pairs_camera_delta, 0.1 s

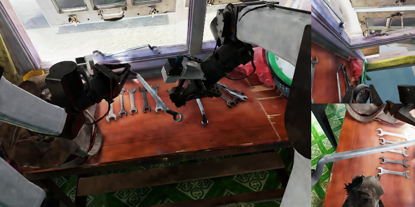R 63 -20 558, -61 53 59, -24 -83 49, 23. L -84 -95 620, 63 -54 55, 15 -61 -77, 22. Camera 558, -6 -66 -75

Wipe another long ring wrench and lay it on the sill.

R: position x=+0 y=-4 z=+1 rotation rx=+0.6 ry=+0.2 rz=-0.2 grip=-23 | L: position x=+0 y=+0 z=+0 grip=-22
